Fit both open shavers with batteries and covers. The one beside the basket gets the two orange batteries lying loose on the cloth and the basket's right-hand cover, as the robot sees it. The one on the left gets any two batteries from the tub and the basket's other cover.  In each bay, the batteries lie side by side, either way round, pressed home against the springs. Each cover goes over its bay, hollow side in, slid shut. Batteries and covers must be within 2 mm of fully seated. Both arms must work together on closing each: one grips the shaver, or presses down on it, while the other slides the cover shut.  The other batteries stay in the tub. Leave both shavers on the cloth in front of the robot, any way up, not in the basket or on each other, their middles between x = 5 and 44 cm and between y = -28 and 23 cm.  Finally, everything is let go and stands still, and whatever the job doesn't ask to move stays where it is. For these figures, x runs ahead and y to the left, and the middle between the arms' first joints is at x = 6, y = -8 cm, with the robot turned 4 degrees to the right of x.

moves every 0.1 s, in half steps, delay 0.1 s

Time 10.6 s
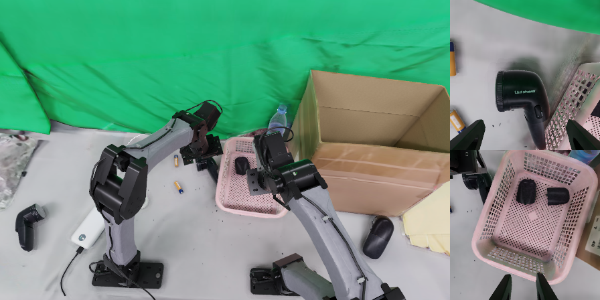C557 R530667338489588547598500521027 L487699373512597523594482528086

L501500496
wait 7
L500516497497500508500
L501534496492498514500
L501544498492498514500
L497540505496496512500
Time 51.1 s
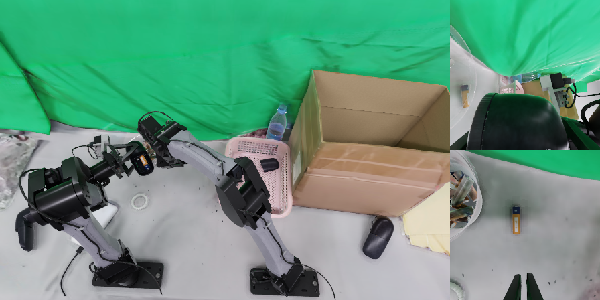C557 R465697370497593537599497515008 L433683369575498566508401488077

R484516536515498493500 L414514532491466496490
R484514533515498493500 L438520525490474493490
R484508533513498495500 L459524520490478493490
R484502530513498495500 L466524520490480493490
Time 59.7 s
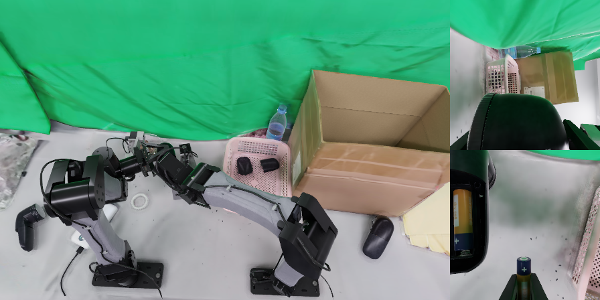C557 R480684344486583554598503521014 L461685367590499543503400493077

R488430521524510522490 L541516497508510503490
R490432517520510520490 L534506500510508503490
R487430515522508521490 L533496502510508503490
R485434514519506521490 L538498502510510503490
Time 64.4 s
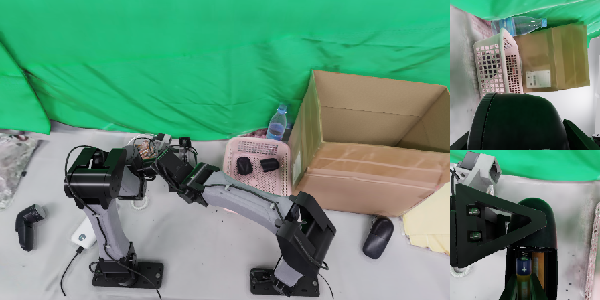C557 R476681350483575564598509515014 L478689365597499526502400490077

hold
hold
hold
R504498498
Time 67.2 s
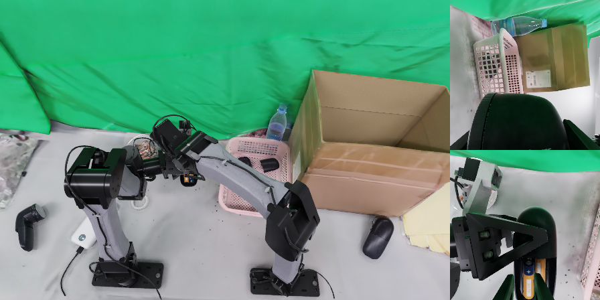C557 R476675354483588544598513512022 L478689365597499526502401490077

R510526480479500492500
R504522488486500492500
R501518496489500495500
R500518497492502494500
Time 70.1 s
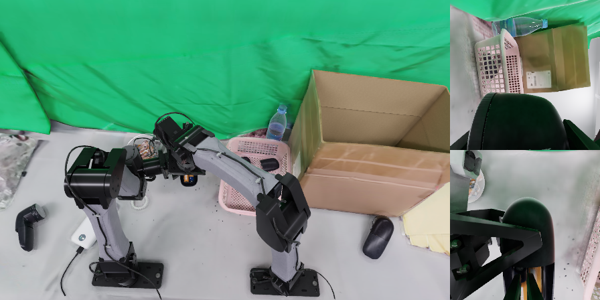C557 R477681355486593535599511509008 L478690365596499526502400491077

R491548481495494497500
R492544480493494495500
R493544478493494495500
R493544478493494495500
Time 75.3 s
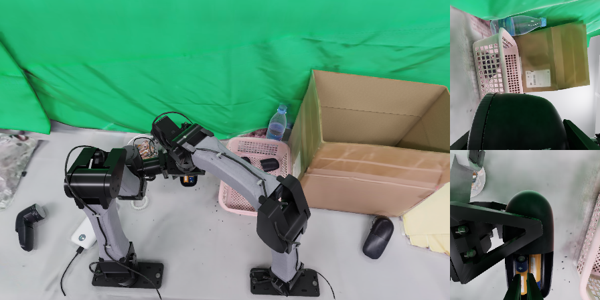C557 R477679352487593533599510509008 L478689365597499525502401490077

R498496496
R498496496
R498496496
R497498498
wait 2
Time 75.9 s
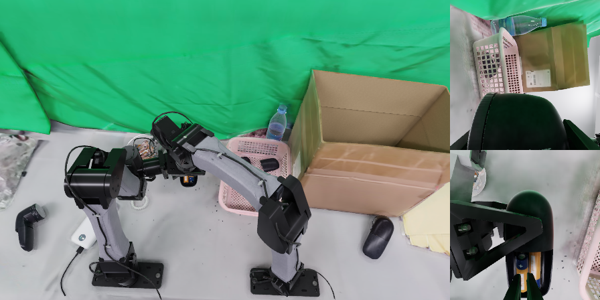C557 R477678352487593533599510510008 L478689365597499526502401490077

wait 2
R500504507
R500506517
R500510520
R499518522
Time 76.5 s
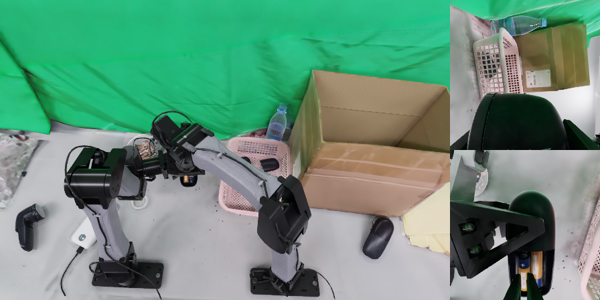C557 R476677352486593533599511511008 L478689365597499526502401490077

R499528512
R498534506
R498540503
R498546503
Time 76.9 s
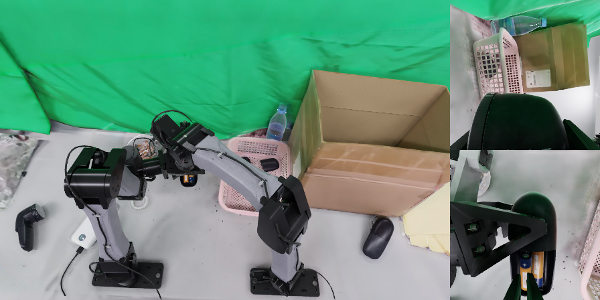C557 R476677352485593533599512511008 L478689365597499526502401490077

R500550503
R498550503
R497542505
R497540505
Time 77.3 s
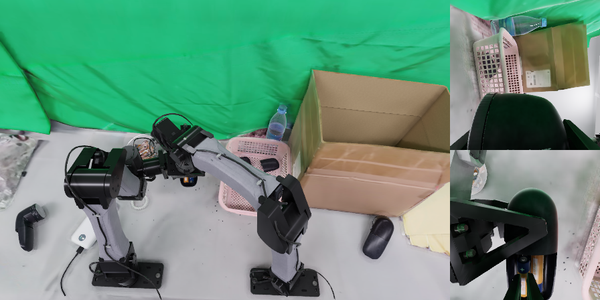C557 R476680352486594533599511511008 L478689365597499526502401490077

R497542505
R498540503
R498542503
R496546502
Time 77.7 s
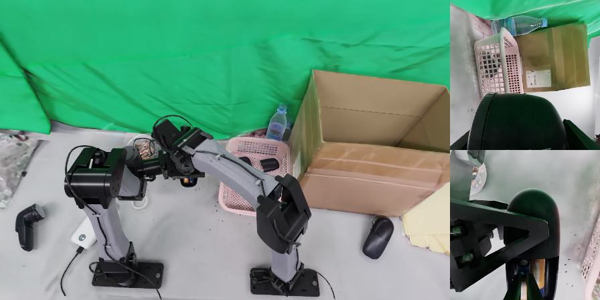C557 R476682352486593533599511511008 L478690365597499526502400490077

R498546503
R498544503 L500494500
R496542502 L500494500
R497542500 L502494501
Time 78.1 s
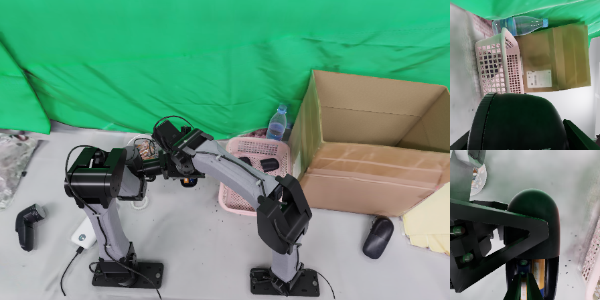C557 R476682352485593533599511511008 L478690365597499526502400491077

R497542500 L500494500
R497538500 L500494500
R498536499495502497500 L500492500
R498534496493502495500 L501492498
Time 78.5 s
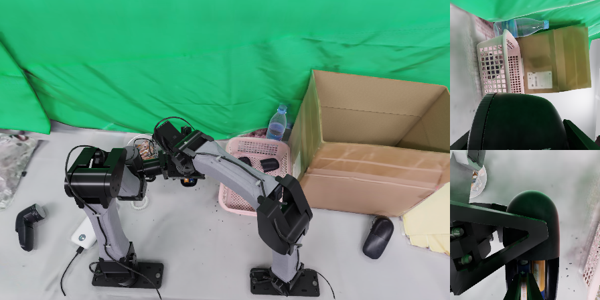C557 R476683353485592535599512511008 L477691365596500527502400491076

R499534494493502495500 L501492498
R499534494493502495500 L501492498
R499534494493502495500 L501492498
R499536494493502495500 L501492498
R499534494493502495500 L501492498
R499536494493500495500 L501492498
R499536494493500495500 L501492498
R499536494493500495500 L501492498
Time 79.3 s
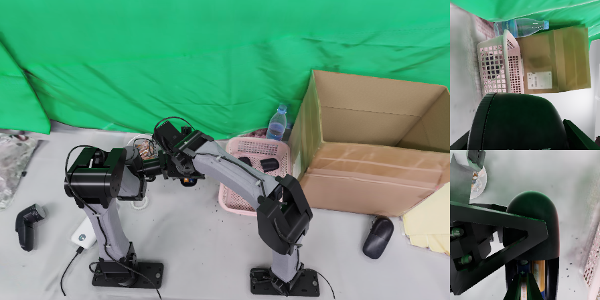C557 R476683353485592536599512511008 L477691365596500527502400492076

R496530495493500495500 L501492498
R495526494493500495500 L501492498
R493520495493500495500 L501494498
R491516496493500495500 L501494498
R491516496493500495500 L501494498
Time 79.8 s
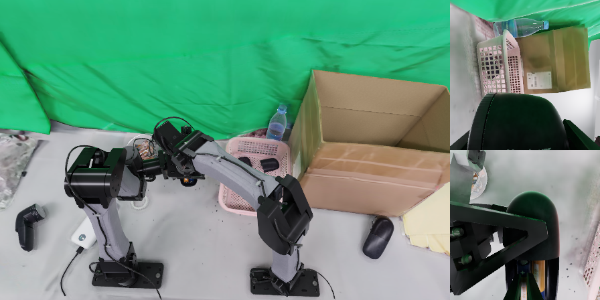C557 R476682353485592536599512511008 L477690365596499527502400492076

R491516496493500495500
R491524499493502495500
R494530501493502495500
R495536504493502495500
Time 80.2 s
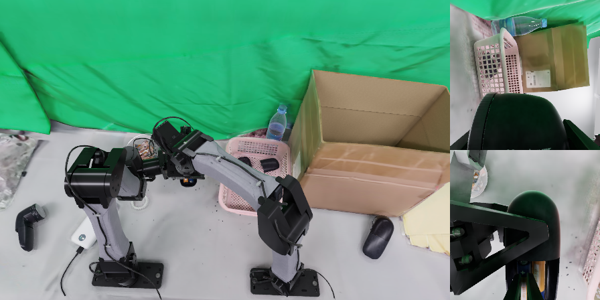C557 R476682352485592535599512511008 L478690365597499526501400491076

R497540505493502495500
R497540505493502495500
R495540504493502495500
R495540504493502495500
R495540504493502495500
R496540502493502495500
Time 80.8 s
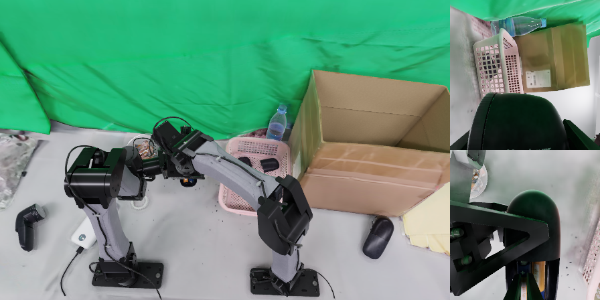C557 R476682352485592536599512511008 L478689365597499526502401489076

R498540503493502495500
R496538502493502495500
R496538502493502495500
R496538502493502495500
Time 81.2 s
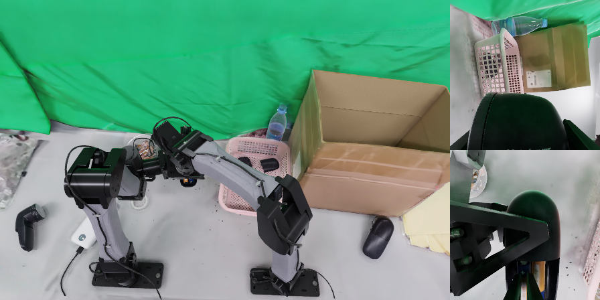C557 R476682352486592535599511511008 L478690365597499526502401490076

R496536502493502495500
R496536502493502495500
R498536503493502495500
R496538502493502495500
R496538502493502495500
R496536502493502495500
R496536502493502495500
R498546503493502495500
R499554502493502495500
R499556502493502495500
R500554500493502495500
R502548497491500496500 L502498497
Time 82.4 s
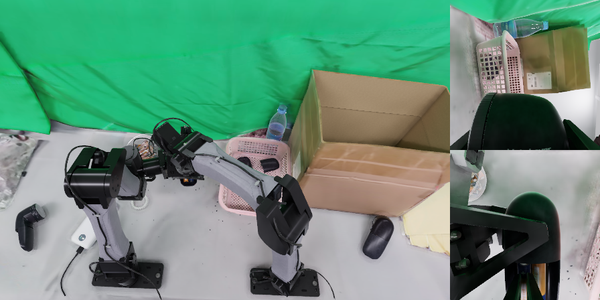C557 R476683353486592537599511510008 L477690365596500528502400491076

R503536495489500495500 L503496495
R505522493489500495500 L503496495
R505522493489500495500 L503498495
R505522493489500495500 L503496495
R505524493489500495500 L503498495
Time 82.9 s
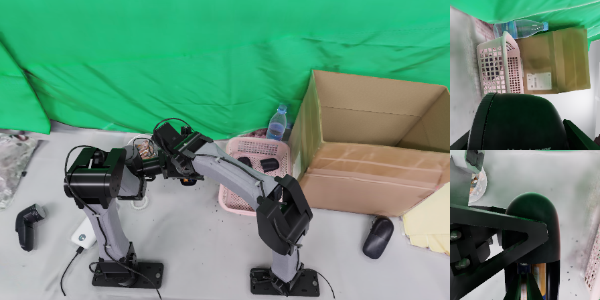C557 R476683354485591538599512510008 L477690366596500528502400491076

R505524493489500495500 L502498497
R505524493489500495500 L502498497
R505524493489500495500 L502498497
R505524493489500495500 L502498497
R505524493489500495500 L502498497
R505526493489500495500 L502500497
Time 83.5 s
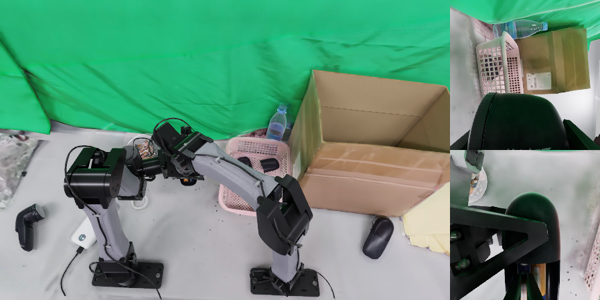C557 R476683354485591538599512510008 L477690366596499528502400491076

R505526493489500495500 L502500497
R505526493489500495500 L502500497
R505526493489500495500 L502500497
R505526493489500495500 L502500497
R507504493489500495500 L502500497
R510484490489500495500 L501500496
R511466491489500495500
R512452494492500497500 L495510504494494501490
R508426496495500497500 L491518509492490501490
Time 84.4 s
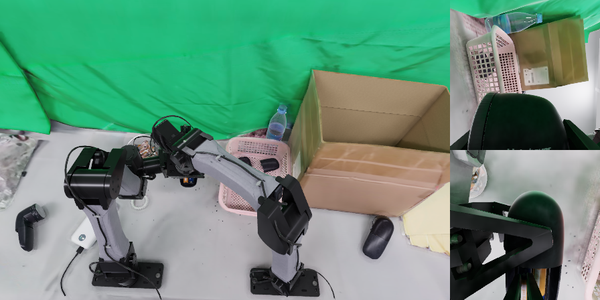C557 R476680352486593535599511510008 L479687364597498522501401486076

R511408491495500497500 L491524513487488501490
R534430500493514493500 L491524513487488501490
R561470504491528489500 L490524510487490501490
R586514510486542485500 L492522511490490500490
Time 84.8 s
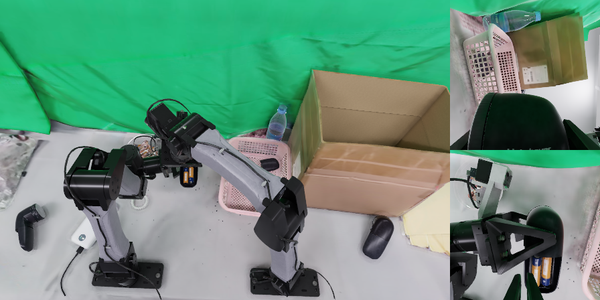C557 R474667354482591537598515509008 L479687364598498522501401486076

R598530521487552484500 L494520508492492501490
R607536532490558483500 L494518505494494501490
R607538532493558483500 L496514502494496501490
R608536531494558484500 L497510500
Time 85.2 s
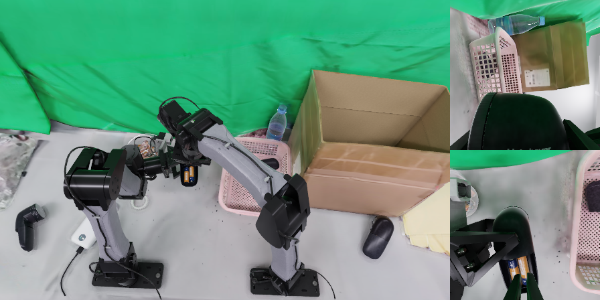C557 R485671357493594534598512487008 L479688364597499525502401489076

R608536531497558483500 L497506500
R607532532499558484500 L497504500
R603528534500558486500
R602528536503558485500
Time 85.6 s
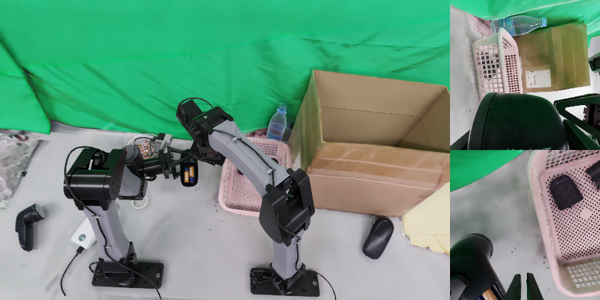C557 R499678361507595530592506460008 L478689365597499526502401490076

R600532535502558484500
R600538535502556484500
R599538536502556484500
R602538536502556484500
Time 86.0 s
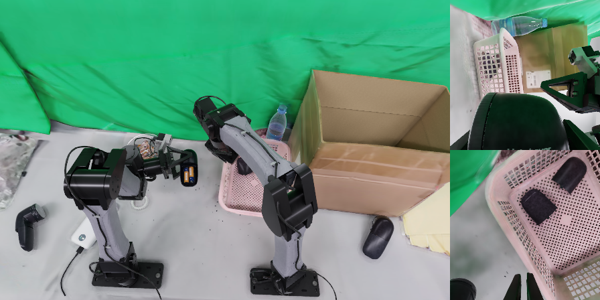C557 R512683366518595527578503437008 L478689365597500526502400491076

R600534535503556482500
R602536533501556481500
R601536530501556481500
R600534529501556481500
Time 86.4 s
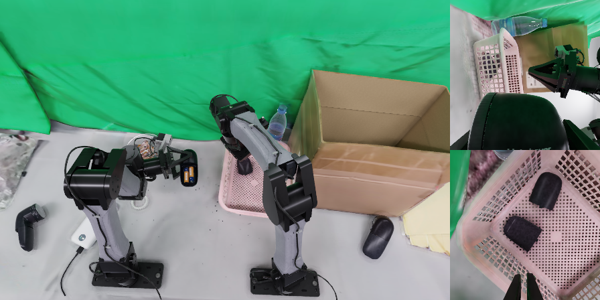C557 R525689371528594521558501419008 L478689365597500526502400491076

R597530530504556481500
R585528529506546482500
R574522528506534485500
R563516522505524486500
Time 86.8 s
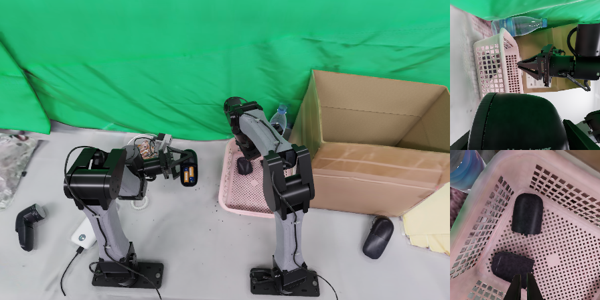C557 R536698375537592511536497407008 L478689365597500526502400491076

R548506515504516488500
R540510509501510488500
R537516504499506487500
R537520499498506489500
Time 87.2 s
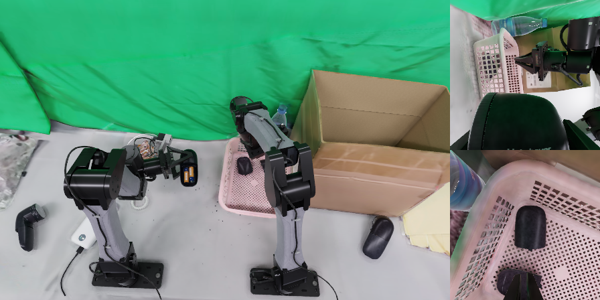C557 R540700378538592512530500405008 L478689365597500526502400491076

R539524493494506488500
R539522493494504488500
R538520495494504488500
R536520494494502488500
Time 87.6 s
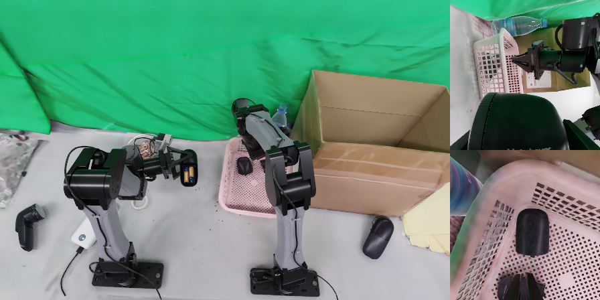C557 R542703378538592513528501404008 L478689365597500526502400491076

R536518494494502488500
R535514493494502488500
R533508492494500488500
R530506492492500487500
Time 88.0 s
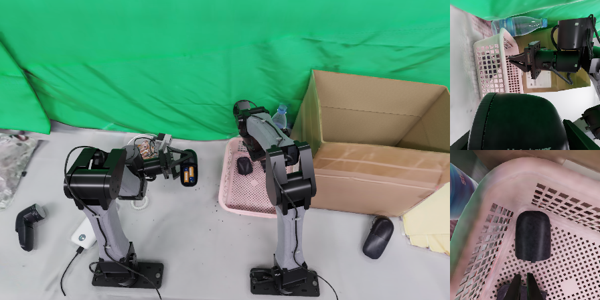C557 R543705379538592513527502404008 L478689365597500526502400491076

R530504489492500487500
R530502489491500489500
R530502489491500489500
R525502489493500490500
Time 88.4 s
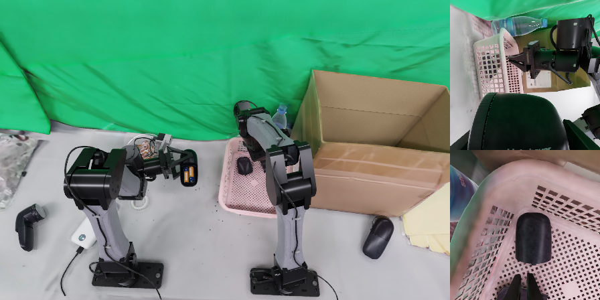C557 R544705379539591513527502404008 L478689365597500526502400491076

R518500488493500493500
R509498487493500495500
R505498489494500498500
R503500492
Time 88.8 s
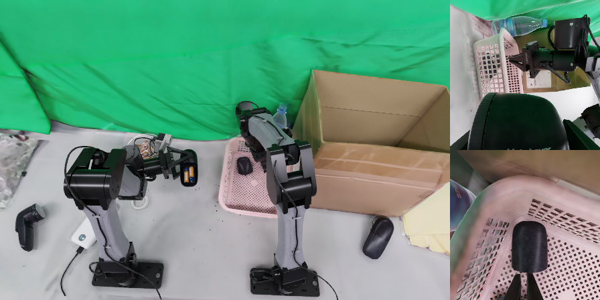C557 R546706378542590511527499404008 L478689365597500526502400491076

hold
hold
hold
hold
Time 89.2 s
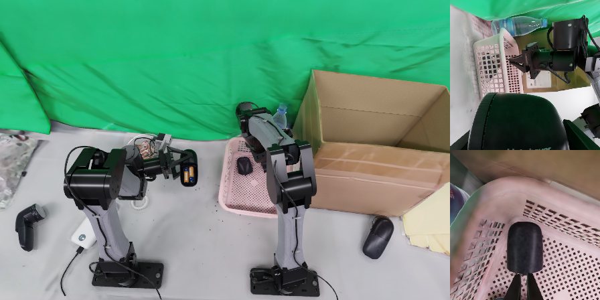C557 R547706377543590509527497404008 L478689365597500526502400491076

hold
R498498503
R498498503
R498498503
R498498503
R498498503
R500506503503500500540
R503516502503498500540
R509524501504498498539
R512532501504498498519
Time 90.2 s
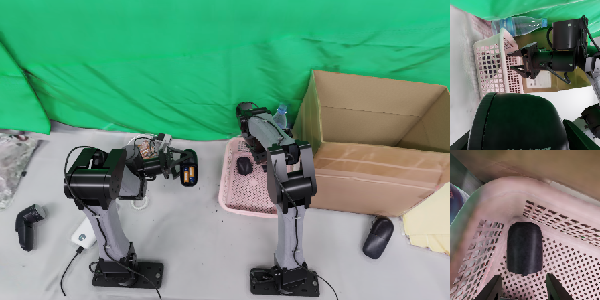C557 R547706377543590509527497404051 L478689365597500526502400490076

R513534502505498496510
R511532508508498496500
R512532511510498497500
R514532512510498497500
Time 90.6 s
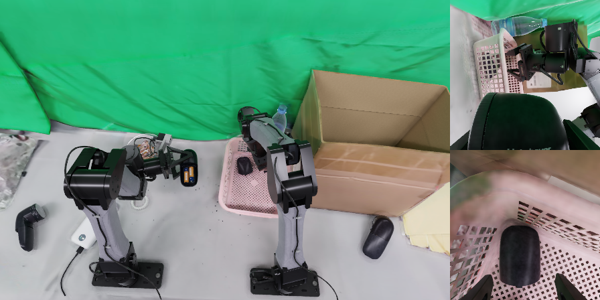C557 R548711376543590509528496404065 L478689365597499526502400490076

R512524511507498497500
R511522513507498497500
R509522511507498497500
R510524507
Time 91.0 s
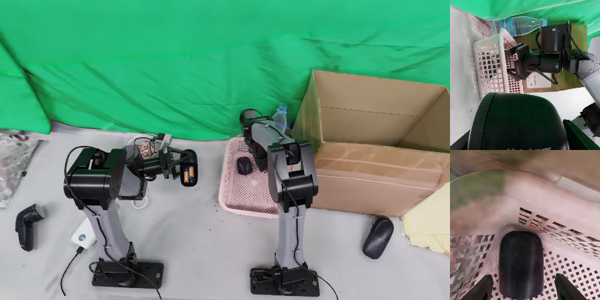C557 R550713377543589511528498404065 L478689365597499526502400490076

R511526505
R511526508
R511526508
R510522507
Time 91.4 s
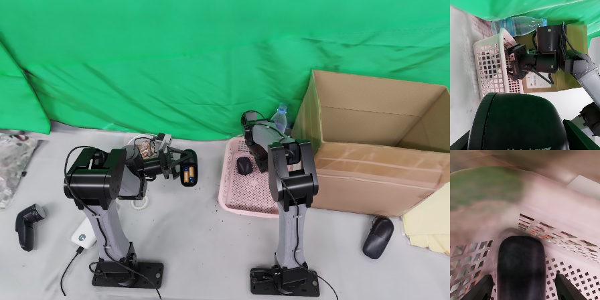C557 R551716377543589511528498404065 L478689365597499526502400490076

R508516503
R508512503
R509510501
R507510500
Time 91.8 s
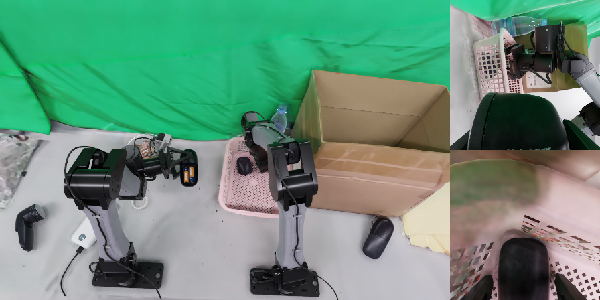C557 R551717378543589512529499404065 L478689365597499526502400490076

R507510500
R507506500
R506504499
R506504499
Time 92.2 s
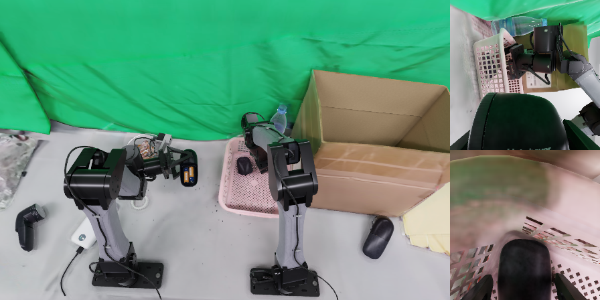C557 R551718378544589513529500404065 L478689365597499526502400490076

R504504498
R503502495
R503504495
R503504495
R502502497
R503504495
R502502497
R502502497
R502502497497500500482
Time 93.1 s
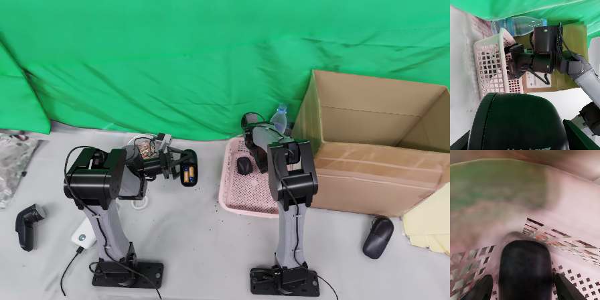C557 R552718379544589514529500404065 L478689365597499526502400490076

R502502497497500500482
R501504496497500500489
R502504494497502500494
R501502496497502500494
